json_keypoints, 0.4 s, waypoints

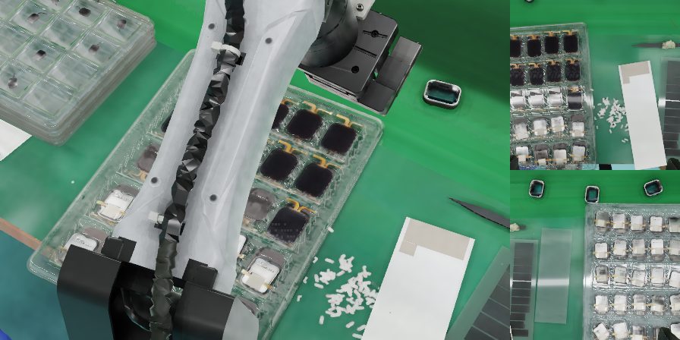R 272 -204 323, 48 0 -88, -2 -100 -1, 93. L 269 196 313, 45 -1 -89, -2 -100 1, 93. Camera -201 -10 864, 50 31 -81, 53 -85 0
{"right": {"points": [214.6, -204.5, 428.4, 273.4, -147.4, 324.0, 271.6, -260.6, 322.6]}, "left": {"points": [215.5, 198.1, 420.5, 268.2, 139.7, 313.6, 270.2, 252.9, 312.7]}}

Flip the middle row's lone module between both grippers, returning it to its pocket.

{"left": {"points": [210.5, 205.7, 379.2, 263.4, 160.0, 272.2, 264.9, 247.9, 271.5]}}
